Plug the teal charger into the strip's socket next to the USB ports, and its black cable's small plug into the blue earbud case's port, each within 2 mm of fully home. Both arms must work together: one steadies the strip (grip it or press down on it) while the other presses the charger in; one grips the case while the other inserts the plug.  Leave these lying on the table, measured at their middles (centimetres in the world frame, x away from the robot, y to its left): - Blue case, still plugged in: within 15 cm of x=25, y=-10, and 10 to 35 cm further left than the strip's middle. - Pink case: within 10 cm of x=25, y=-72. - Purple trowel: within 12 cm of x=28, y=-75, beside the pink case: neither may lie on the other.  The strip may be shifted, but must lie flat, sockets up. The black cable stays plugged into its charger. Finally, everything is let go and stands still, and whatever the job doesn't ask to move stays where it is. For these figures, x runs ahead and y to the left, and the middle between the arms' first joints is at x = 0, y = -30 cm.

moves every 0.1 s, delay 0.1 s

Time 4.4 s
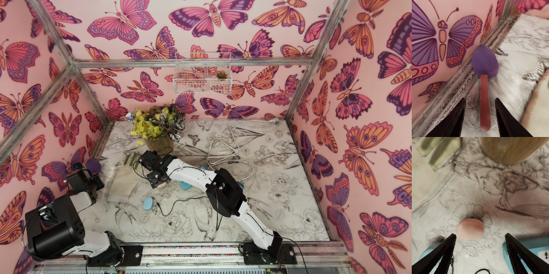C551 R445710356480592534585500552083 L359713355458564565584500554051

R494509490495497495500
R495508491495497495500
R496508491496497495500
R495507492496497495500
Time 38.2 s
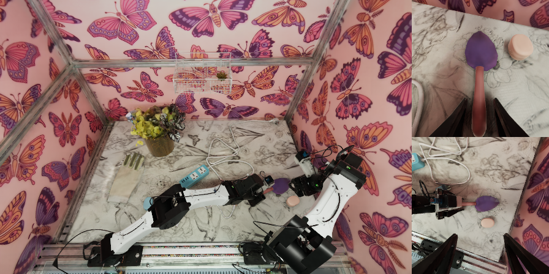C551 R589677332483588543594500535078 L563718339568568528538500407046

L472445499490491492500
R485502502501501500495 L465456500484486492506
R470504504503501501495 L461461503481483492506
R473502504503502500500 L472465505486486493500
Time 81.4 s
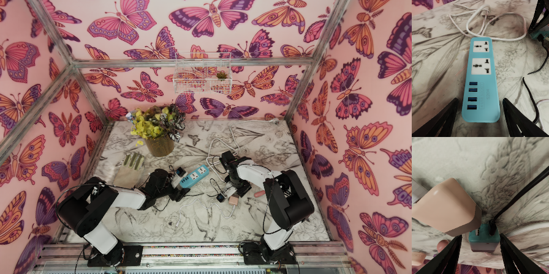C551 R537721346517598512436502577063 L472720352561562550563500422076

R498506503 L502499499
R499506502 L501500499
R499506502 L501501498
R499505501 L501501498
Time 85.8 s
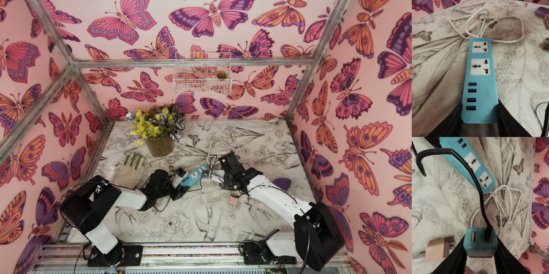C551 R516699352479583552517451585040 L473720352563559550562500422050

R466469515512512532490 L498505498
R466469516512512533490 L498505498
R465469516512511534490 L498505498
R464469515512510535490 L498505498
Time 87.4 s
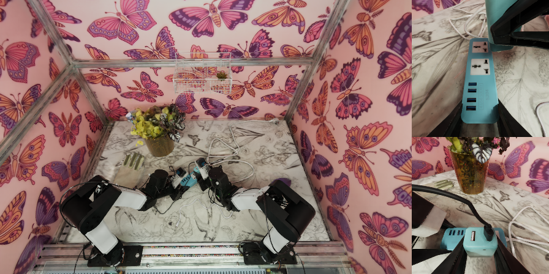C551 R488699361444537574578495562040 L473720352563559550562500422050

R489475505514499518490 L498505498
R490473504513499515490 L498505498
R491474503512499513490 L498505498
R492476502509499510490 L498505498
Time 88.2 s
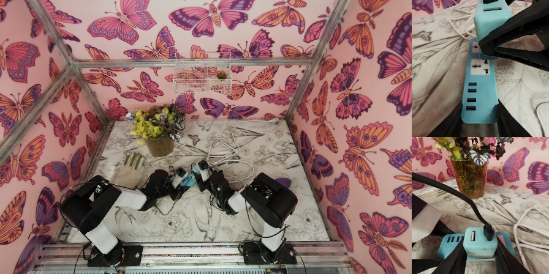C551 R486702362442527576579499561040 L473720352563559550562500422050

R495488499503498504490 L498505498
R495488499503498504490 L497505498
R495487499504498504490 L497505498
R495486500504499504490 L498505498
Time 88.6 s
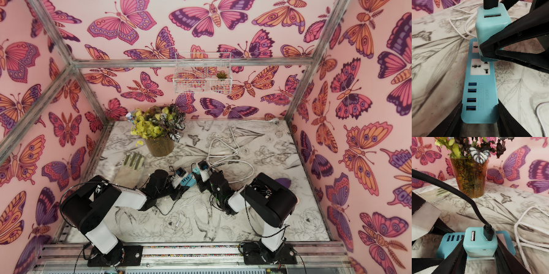C551 R486703362442529576579499561040 L473720352563559550562500422050

R495486500504499504490 L498505498
R496486500504499504490 L498505498
R495486500504499504490 L497505498
R495485500504499505490 L498505498
R495485500504499505490 L498505498
R495485500504498505490 L498505498
R495485500505498504490 L497505498
R495485500505499504490 L498505498
R495485500505499504490 L498505498
R496485500505499504490 L498505498
R495485500505498504490 L498505498
R495485500505498504490 L498505498
R495485500505499504490 L498505498
R495485500505499504490 L498505498
R495485500505499504490 L498505498
R495485500505498505490 L497505498
R495485500505498505490 L498505498
R495484500505498505490 L498505498
R495482501505499505490 L498505498
R495481501505499505490 L498505498
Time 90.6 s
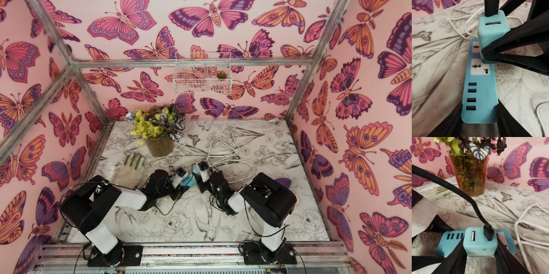C551 R486704361442530576579499561040 L473720352563559550562500422050

R495481501505499505490 L498505498
R495482501505499505490 L498505498
R495484500505498505490 L497505498
R495486500505498505490 L498505498
R495489500505498505490 L498505498
R495490500506497505490 L498505498
R495489500506497506490 L497505498
R495492499506497505490 L498505498
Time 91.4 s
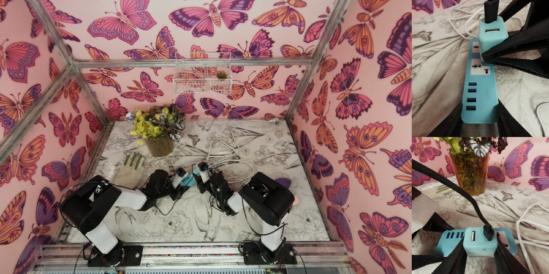C551 R486706361441529575579500562040 L473720352563559550562500422050

R495492498505497504490 L498505498
R496492499504497504490 L497505498
R497492499503498503490 L497505498
R497492498503498503490 L497505498
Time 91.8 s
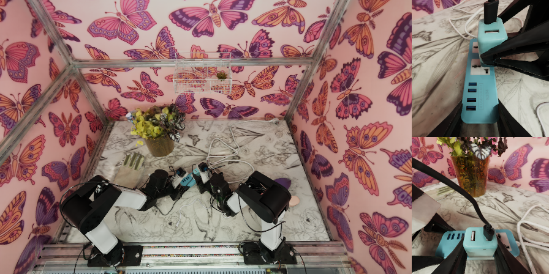C551 R486706361440527576578500562040 L473720352563559550562500422050

R496492498503497502490 L498505498
R497492499503498502490 L498505498
R497492499503498502490 L498505498
R497492498503498502490 L498505498
R497492499503498502490 L497505498
R497492499503498502490 L498505498
R498492499503498502490 L498505498
R497492499503498502490 L498505498
R497492499503498502490 L497505498
R497492499503498502490 L498505498
R497492499503498502490 L498505498
R497492499503498502490 L498504498
R497492499503498502490 L498505498
R498492500503499502490 L498505498
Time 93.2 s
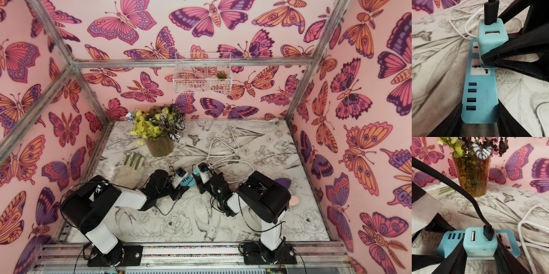C551 R485706361439526575578500563040 L473720352563559550562500422050

R498492500503499502490 L498505498
R499492501503500502490 L498505498
R499492501503500502490 L498504498
R499492502503500502490 L498504498
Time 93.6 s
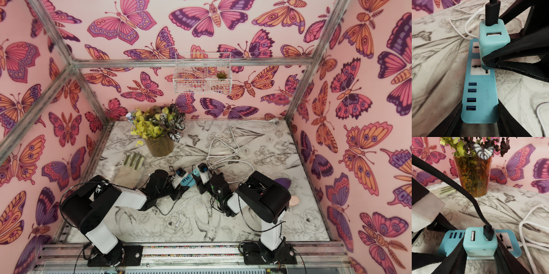C551 R485706360438526574577500564040 L473720352563559550562500422050

R499492502502500502490 L498504498
R499492502502500502490 L498505498
R499492502503500502490 L497505498
R499492502503500502490 L498505498
R499492502503501502490 L498505498
R498493502503501502490 L498505498
R498494502503501502490 L498504498
R498495503503501502490 L498505498
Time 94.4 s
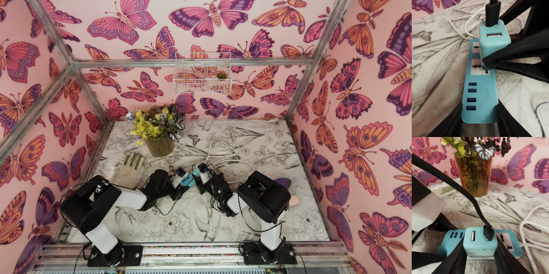C551 R485706360438526574577500564040 L473720352563559550562500422050

R497496503502501502490 L497505498
R497497502 L497505498
R496499502 L498505498
R496500502 L498504498
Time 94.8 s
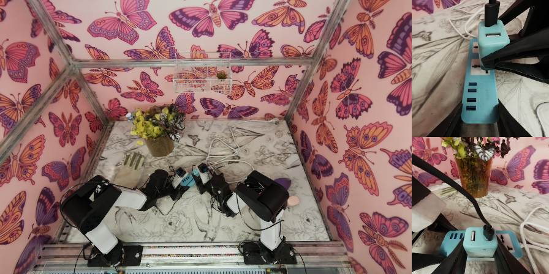C551 R485706361438524574577500564040 L473720352563559550562500422050

R495501501 L497505498
R495501501 L498504498
R496501501 L498504498
R496501501 L498504498
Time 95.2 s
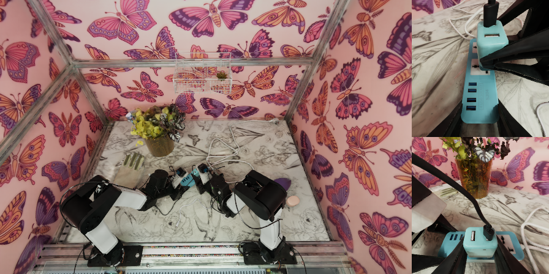C551 R484706361438523575577500564040 L473720352563559550562500422050

R496501501 L498505498
R496501501 L498505498
R496501501 L498504498
R497500501 L497504498
R498498502 L497505498
R498498502 L498504498
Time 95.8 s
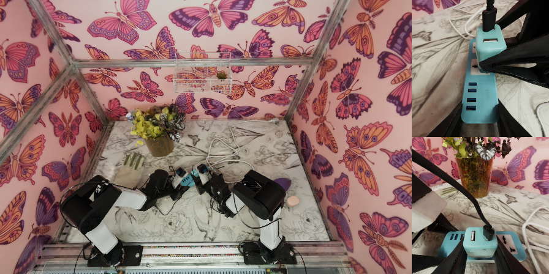C551 R484706361437524574577500564040 L473720352563559550562500422050

R498498502 L498504498
R498498501 L497504498
R498497501 L498505498
R498497501 L498505498
R498497502 L498504498
R498497502 L498504498
R498497501 L497504498
R498497501 L497505498
R498497502 L498505498
R498497501 L497505498
R498497501 L497504498
R498497502 L498504498
R498497502 L498504498
R498497501 L498504498
R498497501 L498504498
R498496502 L497504498
R500502500500501500490 L498504498
R501508499499501499490 L498504498
R503513498497501497490 L498504498
R504515497497501496490 L497504498
R506520495495501495490 L497504498
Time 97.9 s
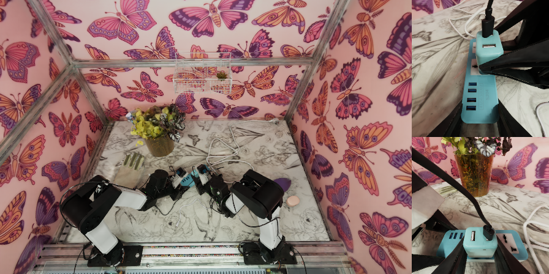C551 R484708361438525574577500564040 L473720352563559550562500422050

R508525494494501494490 L497504498
R509530493493501492490 L497504498
R510535492491502491490 L497504498
R512540491490502490490 L497504498
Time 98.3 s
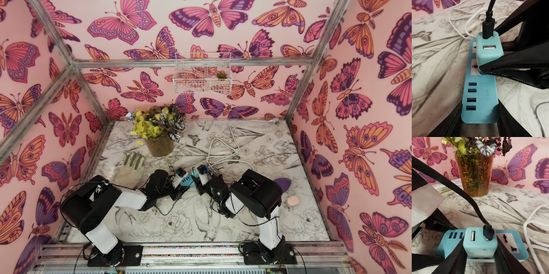C551 R484708360438524574577500564040 L473720352563559550562500422050

R514545490488502488490 L497504498
R513542490488502489490 L498504498
R514546489487502487490 L498504498
R515549488486502486490 L498504498
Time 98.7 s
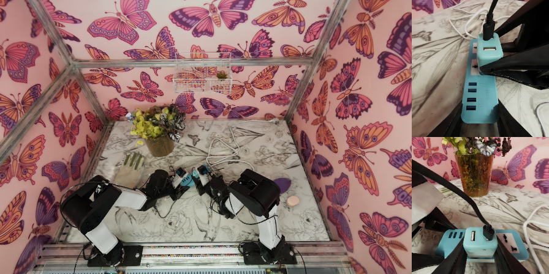C551 R484709360438523575577500564040 L473720352563559550562500422050

R516552488486502486490 L497504498
R516551488486502486490 L497504499
R517553487485502485490 L498504498
R517553486484502485490 L497504498
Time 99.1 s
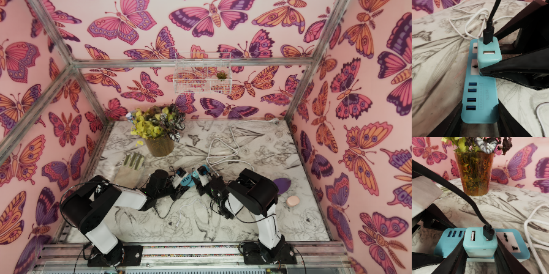C551 R484710360438523575577499564040 L473720352563559550562500422050

R518556486484503484490 L497504498
R519558485483503484490 L497504498
R519558485483503484490 L497504498
R519558485483502483490 L497504498
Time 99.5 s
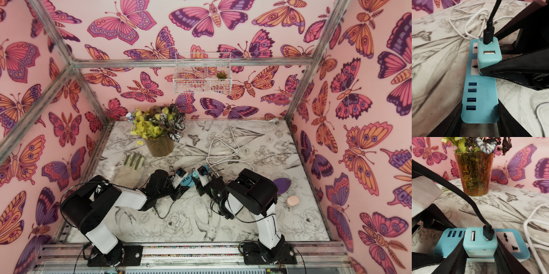C551 R484710360438522575577499564040 L473720352563559550562500422050

R519558485483502483490 L497504498
R519558485483502483490 L498504498
R519558485483502483490 L498504498
R519558485482502483490 L498504498
R519558485482502483490 L498504499
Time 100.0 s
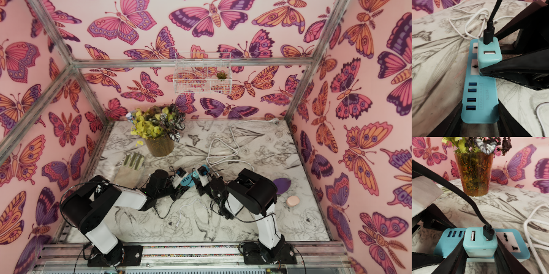C551 R484710360438522575577499564040 L473720352563559550562500422050

R519558485482502483490 L498504499
R519558485482502483490 L498504498
R519558485482502483490 L498504498
R519558485482502483490 L498504498
R519558485482502483490 L498504499
R519558485482502483490 L498504498
R519558485482502483490 L498503499
R519558485482502483490 L499503499
R519558485482502483490 L498503499
R519558485482502483490 L499503498
R519558485482502483490 L499503499
R519558485482502483490 L499503498
R519558485482502483490 L498503499
R519558485482502483490 L498503499
R519558485482502483490 L498503499
R519558485482502483490 L499503498
R519558485482502483490 L499503498
R519558485482502483490 L499503498
R514543489487502487490 L499502499
R510529493491501491490 L499502499
R505515496495501496490 L500501499
R501501500499500500490 L500501499500500500490
R501503500499500499526 L500501499500500500521
R501504500498501499526 L499501500500500500521
R502503500499501499519 L500499501501500500515
R502501500 L502494504
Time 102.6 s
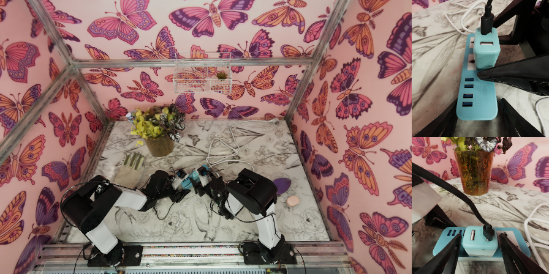C551 R484711360438524575577499564065 L473722351563561548561500421069

R501500500 L502494504
L501494504
R509493491 L495488501504499495500
R516486482 L488483497506499492500
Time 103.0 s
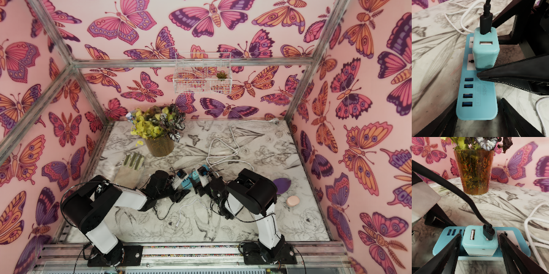C551 R485711360438524575577499564065 L473722351563561548561500421069

R522476475 L482477494509499489500
R520462477502501503500 L481471494510499486500
R517459481503501503500 L481470511510500488500
R516464483 L481468528509500489500
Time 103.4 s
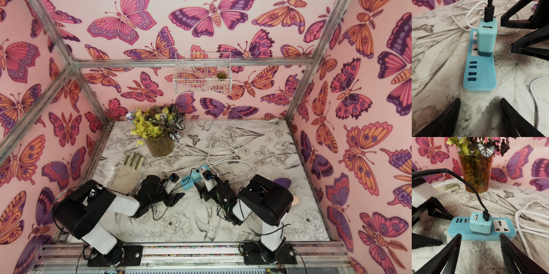C551 R490705352437524574576499565065 L465722346564558550562499422069

R513478487 L487469533509501491500
R514481487498502498500 L486463531510503493500
R515484487497502498500 L487458527511505493500
R514485488497502498500 L487456525512504493500
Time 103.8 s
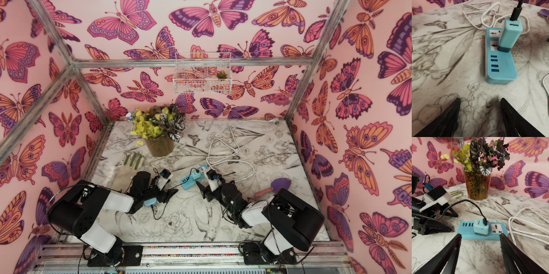C551 R494693347436521574576499565065 L455721352564558551565494424069

R510492492497502498500 L490451520513504494500
R506504496496502497500 L495451514513505494500
R505508498496502497500 L496452513513505495500
R504502500 L496454513513504495500
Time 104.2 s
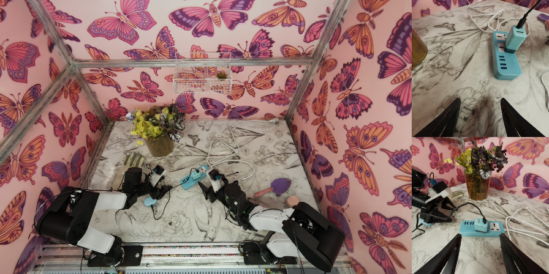C551 R496691345437523574576499565065 L450717353565557550565493424069

R503498501 L498458514513504495500
R503495501501503502500 L499459514513503495500
R502494501501502502500 L499459515514503495500
R502494501501502502500 L499458517515503495500
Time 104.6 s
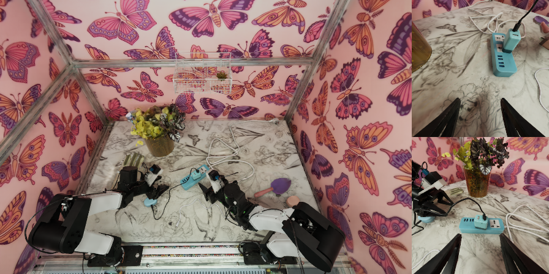C551 R496693345437526573576499565065 L447714351566558548564492423069

R502493501501502502500 L499457518515502495500
R502493501501502502500 L500458518515502495500
R502493501501502502500 L502459518515502496500
R502493501501502503500 L503461519515502496500
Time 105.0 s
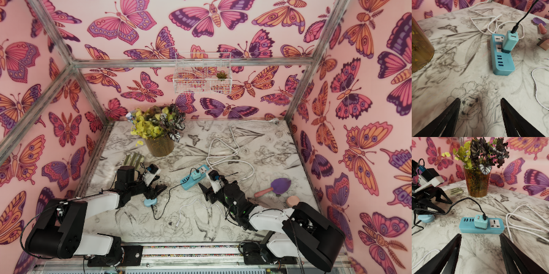C551 R496693345437526573576499565065 L446712351566557548564491423069

R502493501502502503500 L504462520516502496500
R502493501502502502500 L504463520516502496500
R502493501502502502500 L504463521516502495500
R502493501502502502500 L504463521516502495500
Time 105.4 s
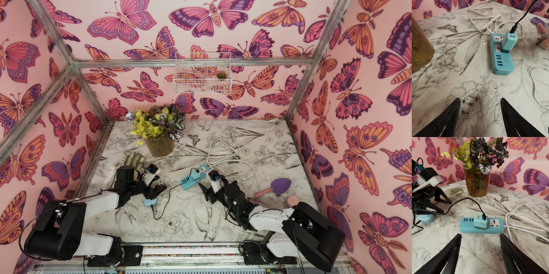C551 R496693345438526574576499565065 L446712350566558548563491423069

R502493501502502502500 L504463521516502495500
R501493501502501502500 L504463521516502496500
R501493501502501503500 L504463521516501496500
R501493501502501503500 L504463521516501496500
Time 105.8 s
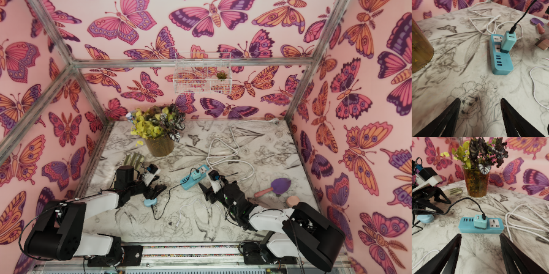C551 R496693345438526574576499565065 L446712350567557548563491423069

R501493501502501503500 L503463521516501496500
R501493501501501502500 L503463521516501496500
R501493501 L504463521516501496500
R501494501 L504463521516501496500
R501494501 L503463521516501496500
R501494501 L503463521516501496500
R501494501 L504463521516501496500
R501494501 L504463521516501496500
R501494501 L504463521516501496500
R501495501 L503463521516501496500
R501496501 L503463521516501496500
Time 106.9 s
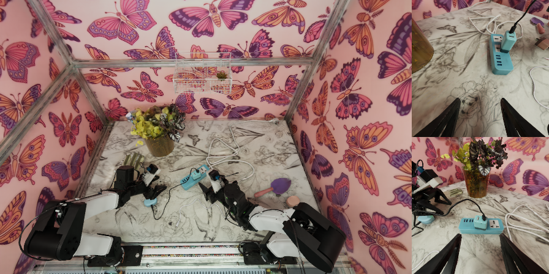C551 R496692345438525574576499564065 L446712350567557548563491423069

R501498501 L503466520515501496500
R501498501 L503471517513501496500
R501499501 L503472517513501496500
R501499501 L503472517513501496500
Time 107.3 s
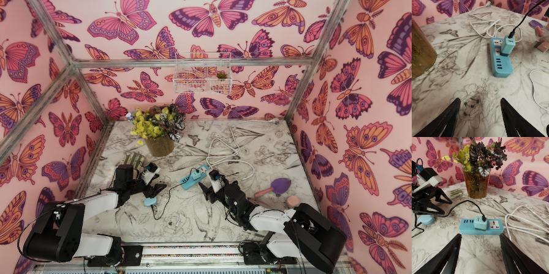C551 R496692345438524574577499564065 L446710351567556549563492422069

L503472517513501497500
L503472517513501497500
L502473517513501497500
L503473516512501497500
L503473516512501497500
L503473516512500497500
L503473516512500497500
L502474516512501497500
L502474516512501497500
L503474516512501497500
L503474516512501497500
L503474516512501497500
L503474516512500497500
L503474516512500497500
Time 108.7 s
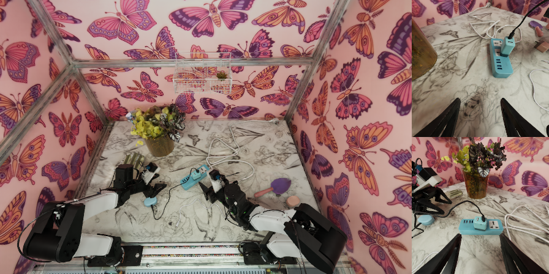C551 R497692345438524575577499564065 L446709352567555549562493422069

L502475514511500497500
L502477513510500497500
L502478512510500497500
L502479512510501497500
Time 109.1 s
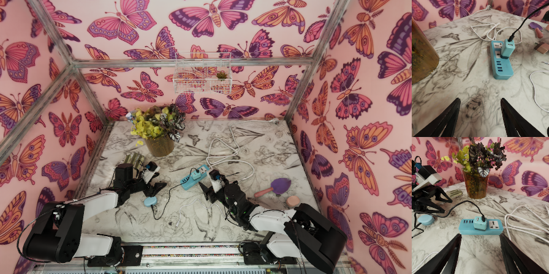C551 R497692345438524575577499564065 L446708353568554550562494422069

L502479512510501497500
L502479512509500497500
L502480512509500498500
L502480512509500498500
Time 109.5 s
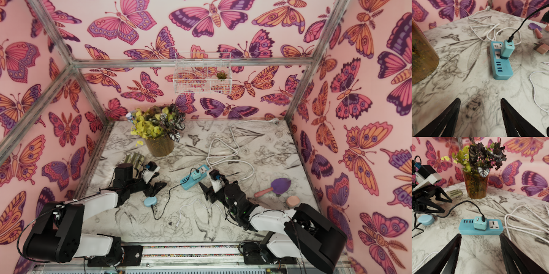C551 R497692345438524575577499564065 L446708353568554550562494422069

L502480512509500498500
L502481511509500498500
L502481511509500498500
L502482510508500498500
L501484509507500498500
L501485509507500498500
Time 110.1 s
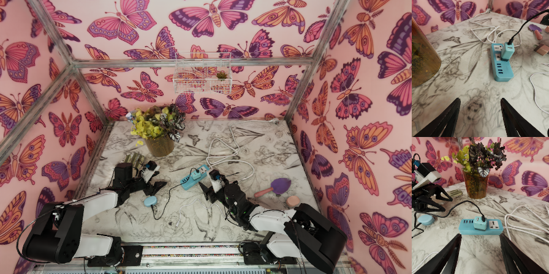C551 R497692345438524575577499564065 L446706354568552551562496422069

L501486508507500498500
L502486508507500498500
L501487507506500498500
L501487507506500498500
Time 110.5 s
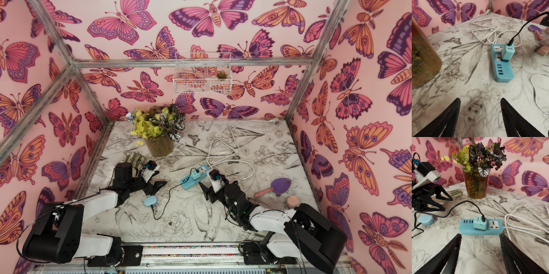C551 R497692345438524575577499564065 L446706354568552552562496422069

L501488507506500498500
L501488507506500498500
L501488507506500498500
L501488506505500498500
L501488506505500498500
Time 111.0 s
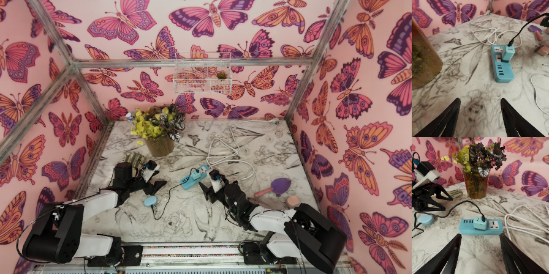C551 R497692345438524575577499564065 L446706354568551552562497422069

L501489505504500498500
L501490505504500499500
L501490505504500499500
L501490505504500499500
L501491505504500499500
L500491505504500499500
L501492505504500499500
L501493504503500499500
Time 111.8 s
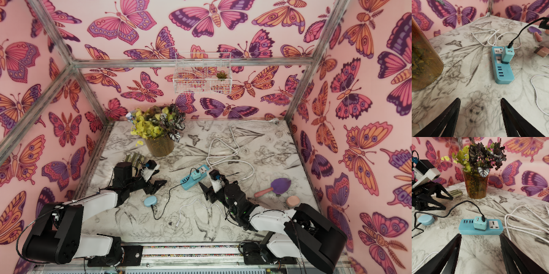C551 R497692345438524575577499564065 L447705355569550553562498422069

L501493504503500499500
L500494503
L500494503
L500494503
L501494503
L500494503
L500494503
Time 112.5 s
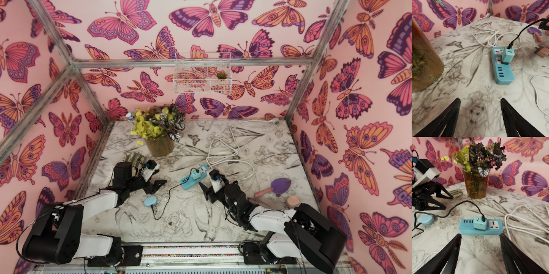C551 R497692345438524575577499564065 L447704355569550553562498422069

L500495503
L500495502
L500496502
L500496502
L500497502
L500497502
L500497502
L500497502
L500497502
L500497502
L500497502
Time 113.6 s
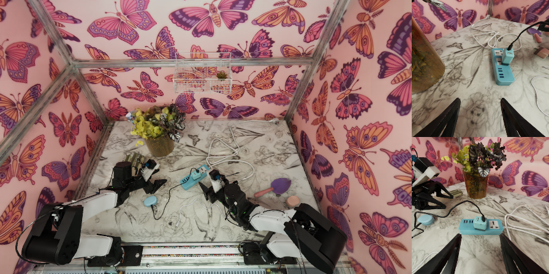C551 R497692345438524575577499564065 L447704355569549554562499421069

L500498501
hold
hold
hold
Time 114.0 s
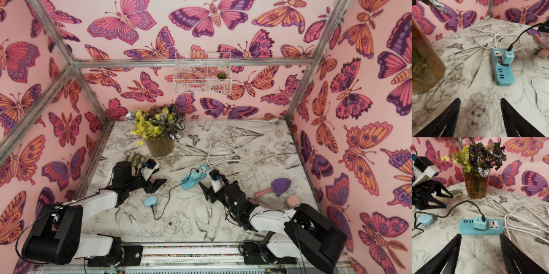C551 R497692345438524575577499564065 L447703356569548554562499421069

hold
hold
hold
hold
